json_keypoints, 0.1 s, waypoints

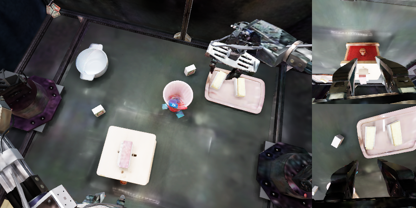R 247 -165 123, 2 3 -100, -18 -98 -3, 45. L -208 51 133, 26 -1 -97, -12 99 -5, 42. Camera -116 -45 723, 32 9 -94, 27 -96 0
{"right": {"points": [244.8, -168.9, 243.1, 252.7, -133.3, 124.2, 241.1, -197.4, 122.2]}, "left": {"points": [-238.7, 52.4, 249.0, -211.6, 81.5, 131.6, -204.0, 20.2, 134.5]}}

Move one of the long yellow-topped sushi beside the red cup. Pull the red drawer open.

{"right": {"points": [263.5, -171.4, 224.5, 269.5, -142.8, 103.8, 252.5, -204.5, 105.3]}, "left": {"points": [-253.8, 52.4, 253.8, -219.8, 85.8, 139.4, -214.9, 23.8, 139.6]}}
